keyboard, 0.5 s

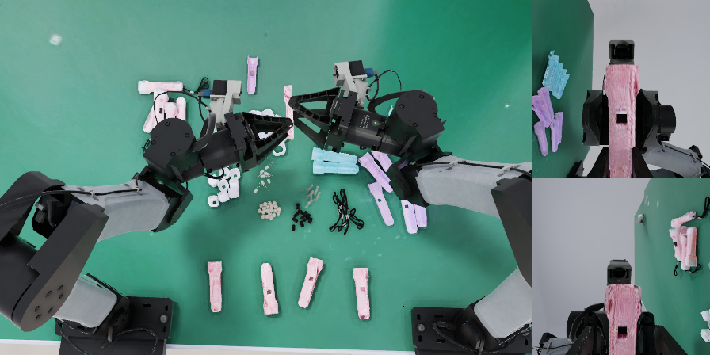R 43 637 313, -95 3 31, 2 100 -3, 48. L 25 635 282, 93 2 36, 1 -100 4, 18. Camera 819, -1 95 30, 100 1 0

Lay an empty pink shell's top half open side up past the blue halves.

R> f1 w1 x38 L> x9
